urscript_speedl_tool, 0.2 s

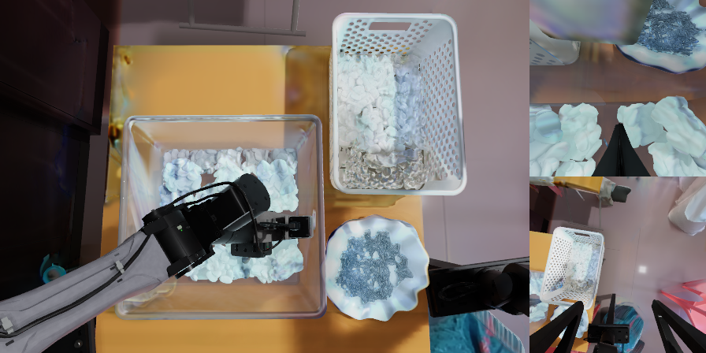R 399 332 166, -7 88 47, 99 0 14, 92. L 21 631 -7, 62 79 -1, -1 -1 -100, 0. Camera 651, 0 99 13, 100 0 0

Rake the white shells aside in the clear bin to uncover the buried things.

speedl(in_tool([0.000, 0.000, 0.000, 0.00, 0.00, 0.00]), a=5) # right
rq_move(0) # right
speedl(in_tool([-0.001, -0.001, 0.002, 0.00, 0.00, 0.00]), a=5) # left
rq_move(255) # left
